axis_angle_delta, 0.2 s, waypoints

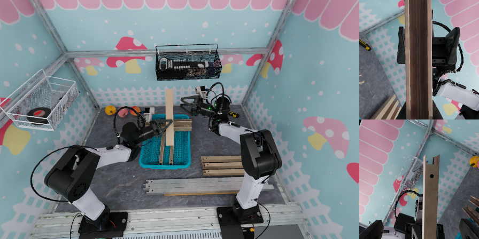R 433 -64 315, 28 95 14, 46 0 -89, 84. L 356 1 262, 38 -91 16, -44 -3 90, 19. Camera -90 -22 795, 65 -3 -76, -4 -100 1

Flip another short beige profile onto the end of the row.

right position: 0.1 -0.1 0.5; rotation: 0.29 -0.81 -0.51 2.0; gripper: 8.5
left position: -0.1 0.1 1.4; rotation: -0.38 -0.92 0.05 2.7; gripper: 0.0
